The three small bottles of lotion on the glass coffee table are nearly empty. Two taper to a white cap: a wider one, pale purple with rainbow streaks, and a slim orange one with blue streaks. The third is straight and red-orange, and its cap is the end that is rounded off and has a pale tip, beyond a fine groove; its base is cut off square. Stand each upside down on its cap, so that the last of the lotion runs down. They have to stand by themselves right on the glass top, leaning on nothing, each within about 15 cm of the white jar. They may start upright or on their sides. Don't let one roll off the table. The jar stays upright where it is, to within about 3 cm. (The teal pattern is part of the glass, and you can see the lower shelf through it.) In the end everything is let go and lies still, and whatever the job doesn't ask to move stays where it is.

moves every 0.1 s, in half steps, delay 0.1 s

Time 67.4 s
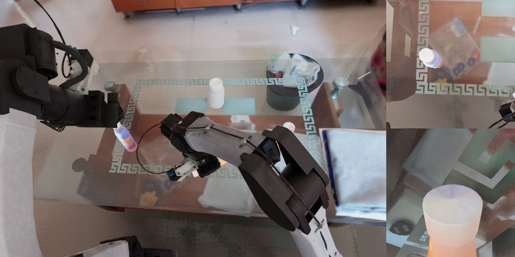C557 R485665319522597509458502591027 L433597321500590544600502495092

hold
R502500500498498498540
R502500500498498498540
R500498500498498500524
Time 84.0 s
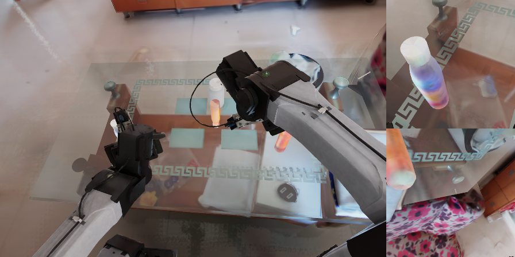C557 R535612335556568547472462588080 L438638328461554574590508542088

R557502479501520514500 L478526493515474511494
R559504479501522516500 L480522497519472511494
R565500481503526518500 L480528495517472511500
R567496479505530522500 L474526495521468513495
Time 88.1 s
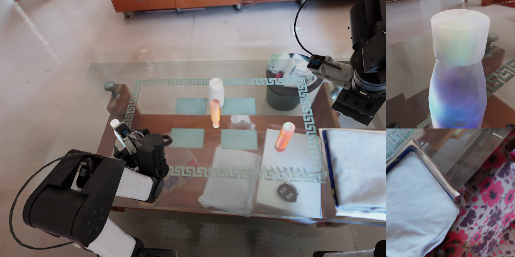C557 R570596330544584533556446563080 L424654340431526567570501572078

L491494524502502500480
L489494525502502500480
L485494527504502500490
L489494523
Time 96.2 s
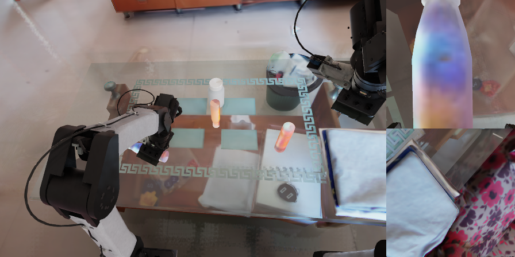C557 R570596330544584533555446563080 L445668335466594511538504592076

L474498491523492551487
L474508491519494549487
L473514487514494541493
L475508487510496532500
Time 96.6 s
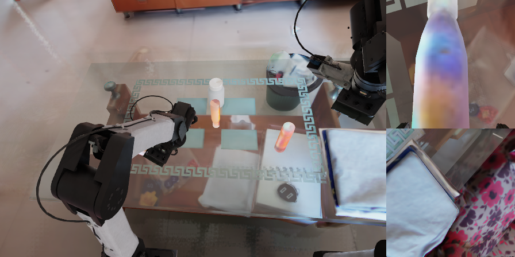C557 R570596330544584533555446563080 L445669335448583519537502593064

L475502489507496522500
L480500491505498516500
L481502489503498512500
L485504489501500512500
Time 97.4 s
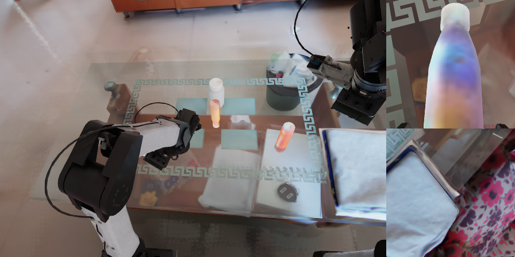C557 R570596330544584533555446563080 L442669334439576521534502594063

hold
hold
hold
hold
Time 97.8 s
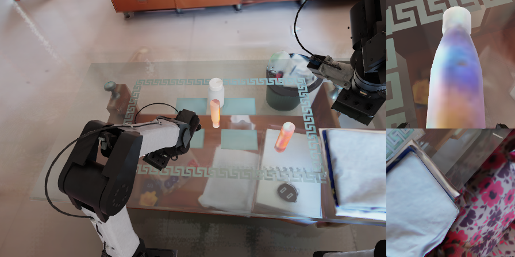C557 R570596330544584533555446563080 L442669334438576521534502594063

L502502500498500500465
L502500500498500500465
L502500500500500500484
L502500502500500498492
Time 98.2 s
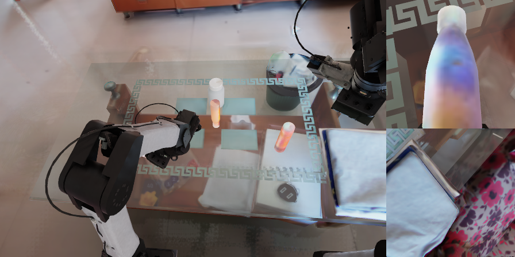C557 R570596330544584533555446563080 L442669334438575521534502594037

L502500500500500498492
L502500500500500498492
L508464510499496486490
L513426519499492474490
L535410554504488458490
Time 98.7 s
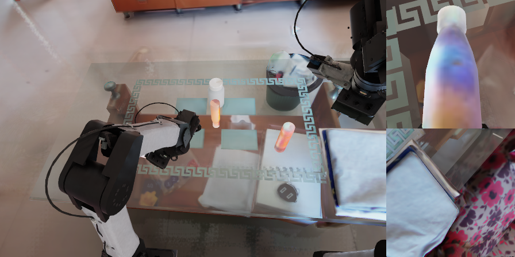C557 R570596330544584533555446563080 L443668332439578515534508594037

L549400590513484447490
L553414595513482447490
L550436586507484448490
L537468560504488460490
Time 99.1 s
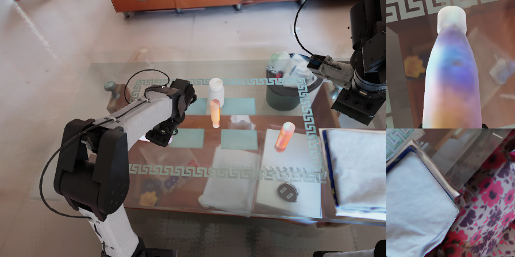C557 R570596330544584533555446563080 L450653346458590515527496596037

L537474556500488458490
L541464562500486456490
L533466556504488464490
L533464556506488462490
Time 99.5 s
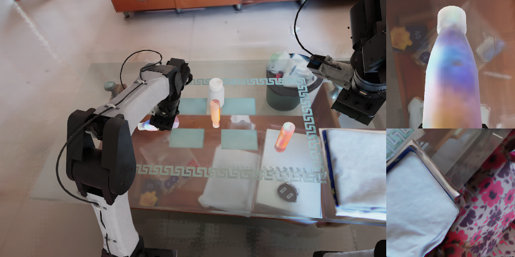C557 R570596330544584533555446563080 L455651353473596511521495598037

L535464554502486456490
L540460570501484450490
L542460570501482446490
L543462564503482444490
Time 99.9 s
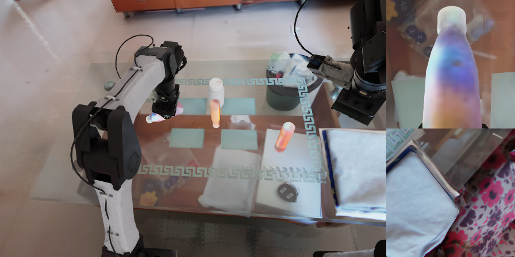C557 R570596330544584533555446563080 L460647361491599508513493599037

L545462560503482442490
L543462554501482442490
L541462552501484442490
L538466548501484440490
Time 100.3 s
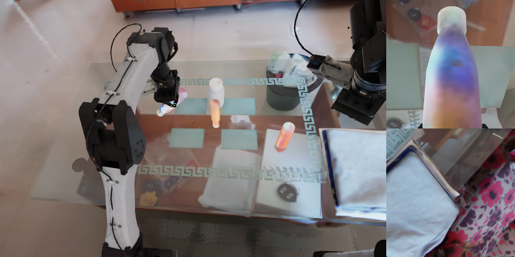C557 R570596330544584533555446563080 L466643371518598507501493600037

L536466544501484440490
L527468529502488454490
L525468525502488454490
L525468525502488454490
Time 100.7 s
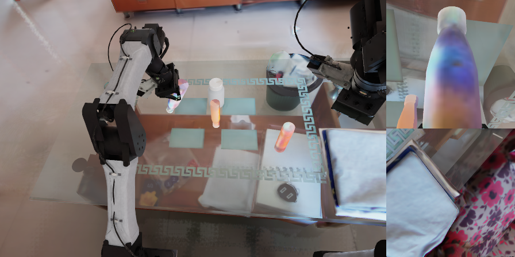C557 R570596330544584533555446563080 L468643376535593507493495600037

L521470525504488458490
L515476527504488458490
L515482519502488456490
L512490507498490458490
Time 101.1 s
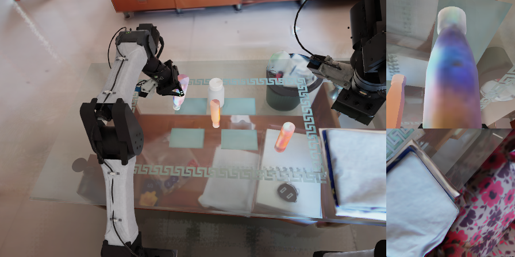C557 R570596330544584533555446563080 L471642380550586511487495599037

L510488499496490456490
L510474499500488454490
L510468497502490458490
L510470492498494468490
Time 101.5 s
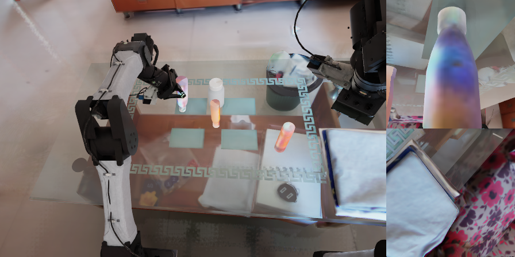C557 R570596330544584533555446563080 L471646382563576513480500598037

L509470490497498478490
L507470490499500484490
L504472494501500488490
L504472494501500490490
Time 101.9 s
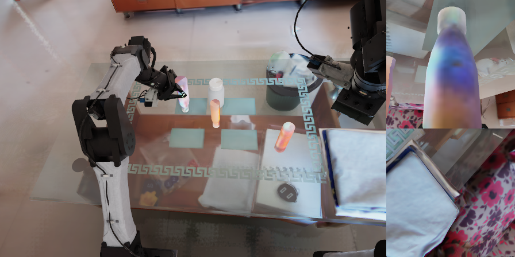C557 R570596330544584533555446563080 L471645382568572513478502598037

L502472494501500490490
L500472496502500492490
L498474498504500494490
L498474500506498496490
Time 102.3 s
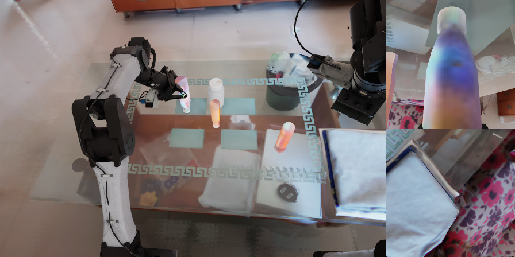C557 R570596330544584533555446563080 L472645381570570512479504598037

L498476500
L500478504
L500488506
L500496506
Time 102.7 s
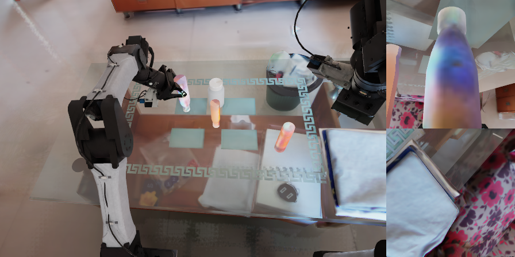C557 R570596330544584533555446563080 L472642380571569513478504598037

L498500504
hold
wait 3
L500508502502500504490
L500514502502500508490
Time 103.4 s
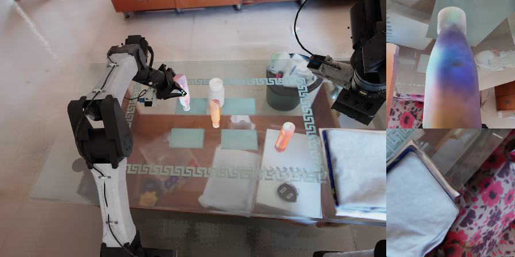C557 R570596330544584533555446563080 L471642381571568514478502598037

L500520498501500510490
L500526494499500510490
L502526494498500508490
L502524492498502506490
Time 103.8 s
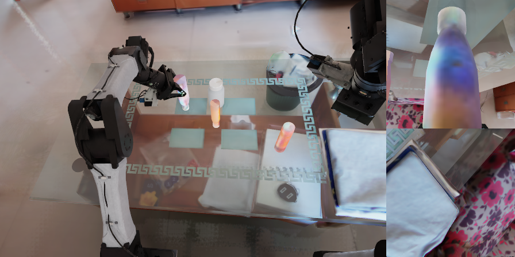C557 R570596330544584533555446563080 L471644382570570516477500597037

L504518492
L506512494
L506512494
L504512494
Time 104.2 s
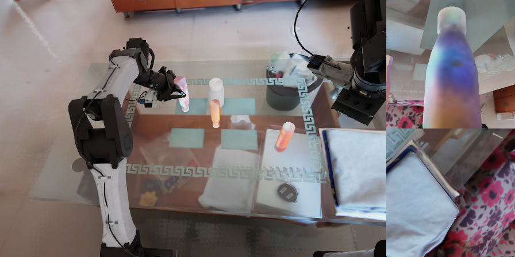C557 R570596330544584533555446563080 L471645382570570516477500597037

L504512494
L506510494
L504510494
L500510494
L498510496
L498510498
L500510498
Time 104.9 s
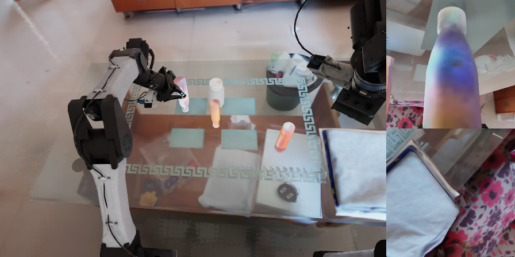C557 R570596330544584533555446563080 L471645381569570516478500597037

L500508498
L500508498
L500508498
L500506498
L500506498
L500506498
L500506498
L500504498
L500504500
L500504500
L500504500
L500504500
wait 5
L500504500500498500540
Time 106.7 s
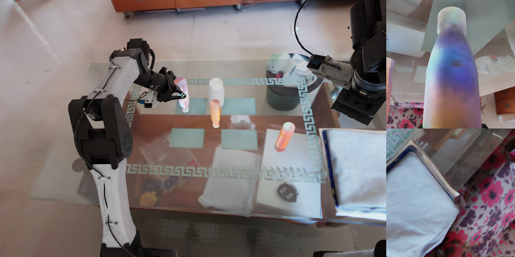C557 R570596330544584533555446563080 L471646381569571516478500598037

L500502500500498500540
L500500500500500498538
L504490504504500496516
L504488504504502496508
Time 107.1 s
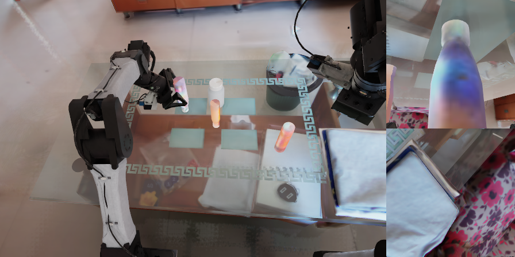C557 R570596330544584533555446563080 L470648380567573515477501597087

L504490504
L504490502
L504490502
L504490502
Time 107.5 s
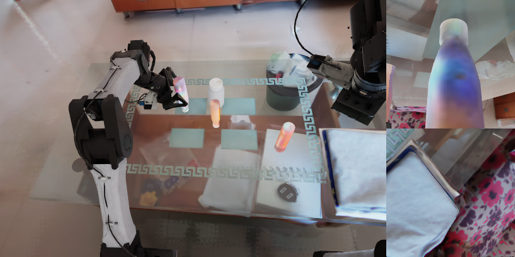C557 R570596330544584533555446563080 L470647381567572515477501597091

L502492502
L500492502
L500494504
L500494504
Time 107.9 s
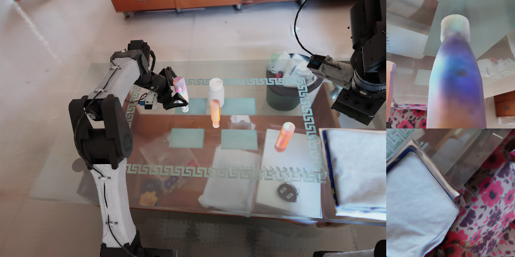C557 R570596330544584533555446563080 L471647381568571515477501597091

L498494504
hold
hold
hold
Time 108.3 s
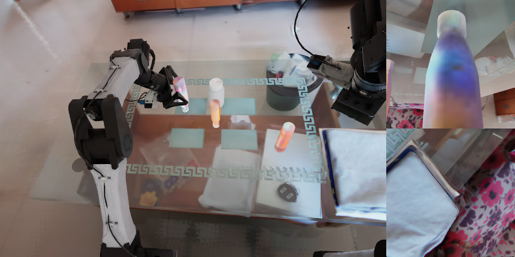C557 R570596330544584533555446563080 L471646381568571516478500597091

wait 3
R480522495510504505500 L488498497
R459544490521510513500 L474492493
R455552480519512515500 L474490493
R447552475525514519500 L454478494
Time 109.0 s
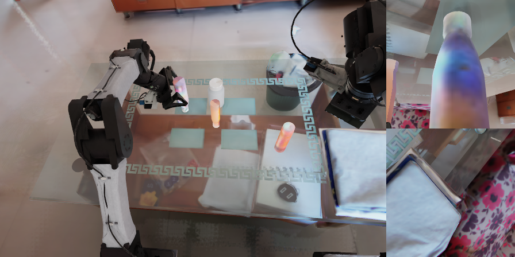C557 R568600330543582537558443558080 L470646380568572514479501598091

R445556477531516520500 L438470493
R453550474523514517500 L444470495
R457548474521516519500 L445454489514504503500
R457548480525518519500 L451440474516508507500
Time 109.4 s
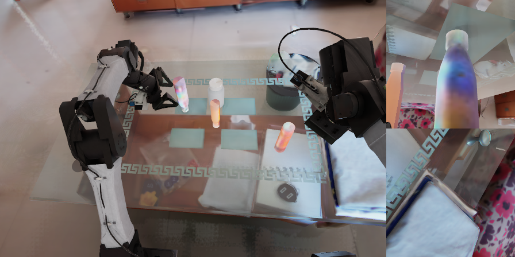C557 R560607328538580547566441546080 L462645378568572513478503598091

R459548478523516519500 L455428472520510509500
R463546478523516517500 L460414468527512511500
R465542480523518517500 L466412460529514515500
R465544480525518517500 L471416449527514517500
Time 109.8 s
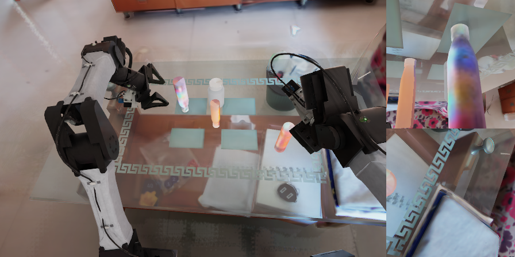C557 R554614326535576555574442534080 L457635374567572515483495598091

R477532483517514513500 L476448457517510515500
R479532481517514513500 L476456455515510517500
R475534485523516515500 L473462449515512519500
R471542481523516517500 L471452443519514521500
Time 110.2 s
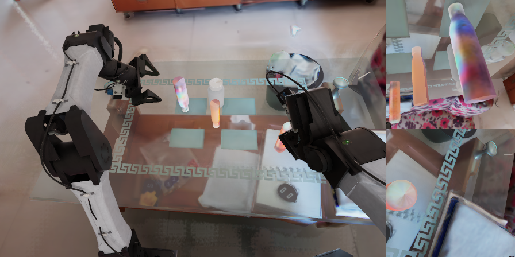C557 R550618324533572561579444523080 L455623368564574519491482598091

R471546479525518519500 L469436443525516523500
R471546479529520521500 L469432441529518527500
R479536481525518517500 L474454453523514523500
R481538481527520517500 L474462455523516525500
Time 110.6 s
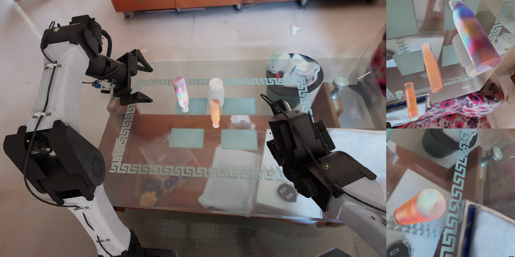C557 R544625322531566569586449510080 L453611359560576524502468595091

R477540483531522520500 L474468453525518527500
R475546479535524522500 L474470455530522531500
R481546479535526522500 L474466459534524532500
R487544483537528522500 L476476469534524532500
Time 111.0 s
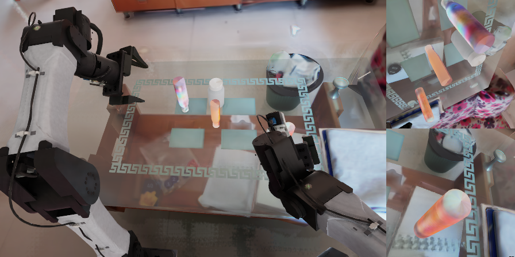C557 R539630320529556578591459495080 L452604353554578530516455588091

R493544484535528522500 L479488477534524532500
R503534484523522513500 L479502485521516525500
R505530486523522513494 L483510489511508517500
R501526490527520515494 L486514495503502512500
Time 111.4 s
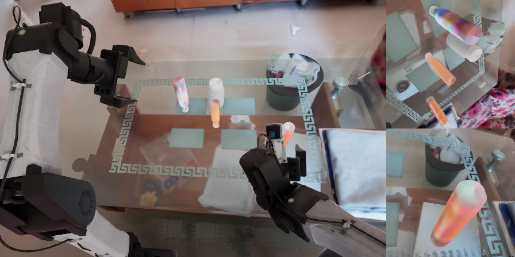C557 R536635319532544584594472478079 L450599349549578538531444577091

R503530488521516511500 L486516495500500508500
R511530487518516509500 L488514495500498506500
R512524493523518511500 L488514495498498506500
R510524494518516509500 L490508497
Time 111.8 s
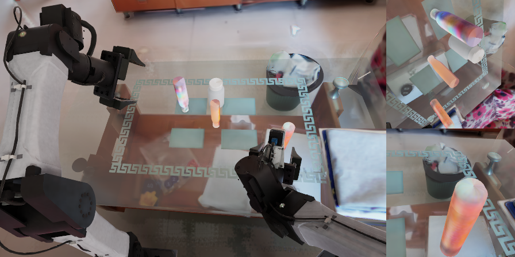C557 R536637319535535587594486468075 L450600349548579537534444576091

R514524493518516509500 L492502496
R516520495523516511500 L494500496
R516520493518514507500 L498500498
R517522487506510500500
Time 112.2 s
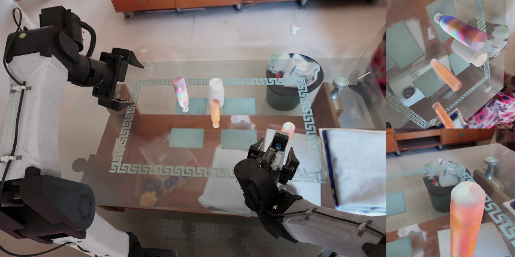C557 R536639321540524588591502458075 L449601349546580538534445576091

R513516485500506496500
R511512487
R507512488
R507514488
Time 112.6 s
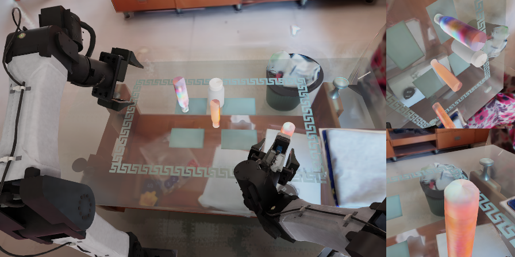C557 R537640320542523588590502457075 L449601349546580538534445576091

R507514488
R503510490
R500504494
hold
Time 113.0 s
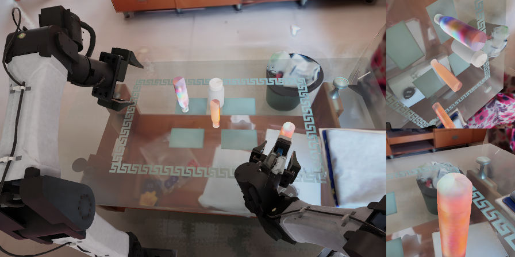C557 R538641319543523587590500456075 L449601349546580538534445576091

hold
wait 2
R515512521
R526522537
R528532539494498492500
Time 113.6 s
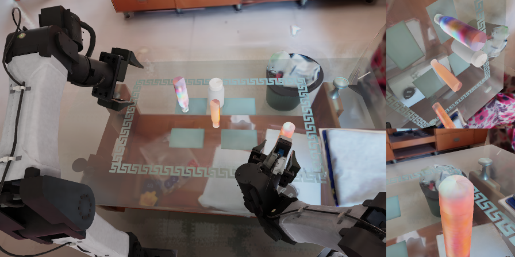C557 R539641321543521588589506455075 L449601349546580538534445576091

R524534537489494489500
R516526535490492491500
R516524533490494493500
R510516532494494494500
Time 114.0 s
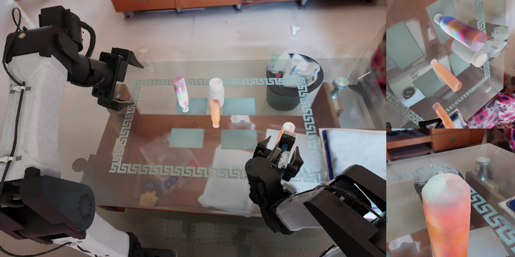C557 R543646325544522587589502454075 L449601349546580538534445576091

R506510532496494498500
R504506532498494498500
R502498530
R500498530500496500476
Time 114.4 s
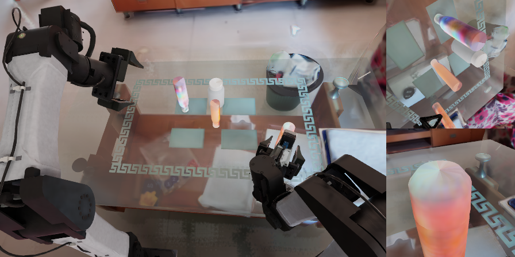C557 R545649327544524587589500455075 L449601349546580538534445576091

R502496532502496500476
R502494536502496502489
R500494532
R497492526
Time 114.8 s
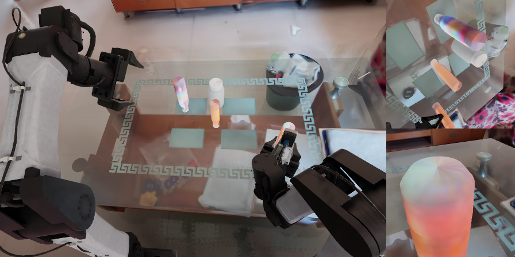C557 R546650329543524587589500455052 L449601349546580538534445576091

R495492522
R497492522
R497492520
R499490520
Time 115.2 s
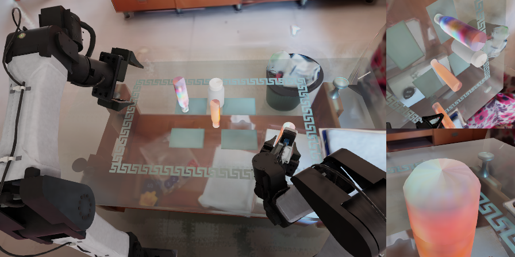C557 R545650330543524587590500456052 L449601349546580538534445576091

R499494516
R499496510
R498498506
hold
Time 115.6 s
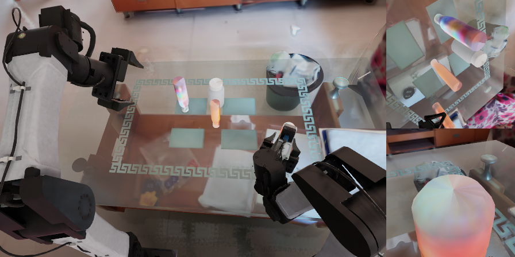C557 R545649332542524588590500457052 L449601349546580538534445576091

hold
hold
hold
R500500498500502500470
R500500498500502500470
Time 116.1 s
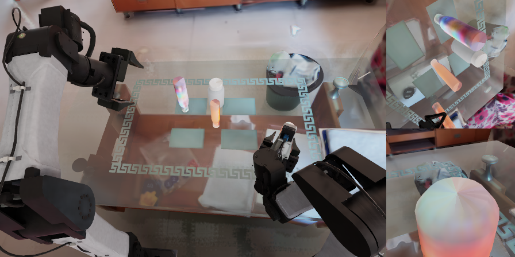C557 R545649332542524588590500457044 L449601349546580538534445576091

R500500498502502500486
R500498500502500500491
R500500498502500500491
R500500498500500500491
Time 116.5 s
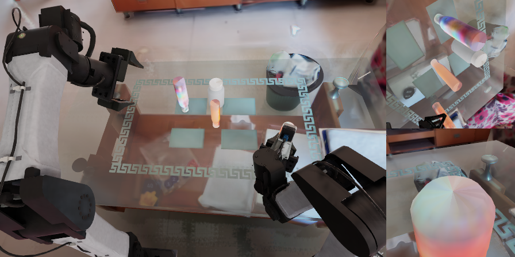C557 R545649332542524588590500457032 L449601349546580538534445576091

R500478498491504510490
R498456500481508521490
R498438498480512535490
R490426506490516547490
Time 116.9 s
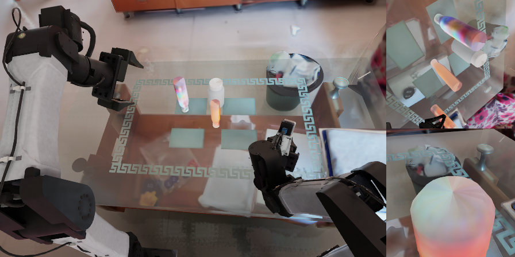C557 R546647331545541579589489455032 L449601349546580538534445576091

R477420523497520556490
R467426530499522558490
R463460530495524556490
R463490528493524556490
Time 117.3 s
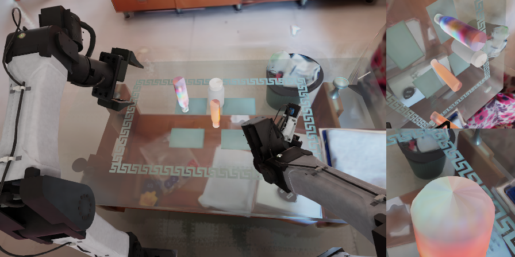C557 R544639334543558569586498448032 L449601349546580538534445576091

R469522524485524553490
R475536517478522549490
R477534515478522549490
R477530515478522549490
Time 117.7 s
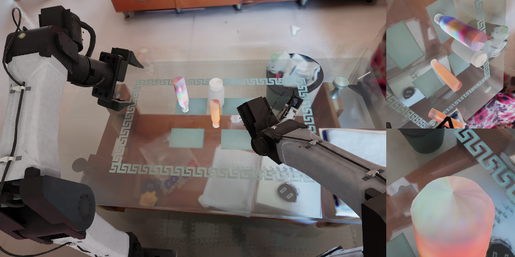C557 R542643337535577553577508437032 L449601349546580538534445576091

R479530511476520547490
R479530511474520547490
R480530509472520545490
R480528509472518545490
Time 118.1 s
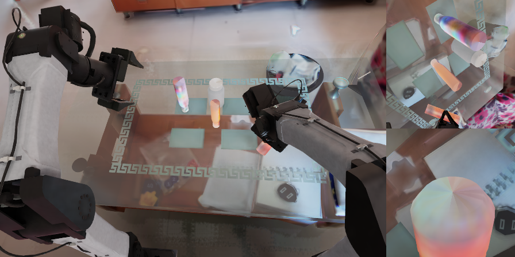C557 R542648339524590537569511428032 L449601349546580538534445576091

R480526507472518545490
R480524505470518546490
R480522505470518546490
R480520505470518546490
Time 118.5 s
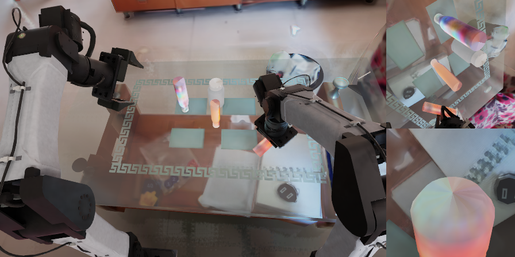C557 R543654340509598518559509420032 L449601349546580538534445576091

R480518503470518546490
R480516503470518546490
R480516505478514537490
R480514505487510529490
